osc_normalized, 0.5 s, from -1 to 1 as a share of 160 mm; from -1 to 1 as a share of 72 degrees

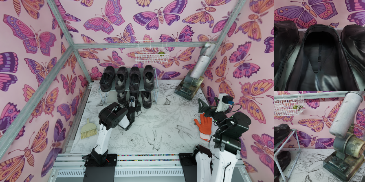R 233 -326 351, 99 10 -4, 9 -99 -3, 92. L 423 102 70, 99 -7 -15, -7 -100 -1, 92. Camera -127 65 868, 64 0 -77, -1 -100 -1

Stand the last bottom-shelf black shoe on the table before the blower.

[0.000, 0.000, 0.000, 0.000, 0.000, 0.000, -1.00, -0.286, 0.501, 0.309, -0.030, 0.006, 0.001, -0.99]
